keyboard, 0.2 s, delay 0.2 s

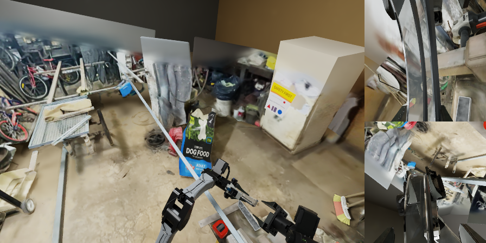R 333 787 383, -43 46 78, -62 48 -62, 67. L 307 847 473, 84 22 -49, -51 62 -59, 32. Camera 1067, 0 62 78, 100 0 0

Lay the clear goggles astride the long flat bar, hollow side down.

R> a2 f3 w5 x1 L> r1 i1 x7
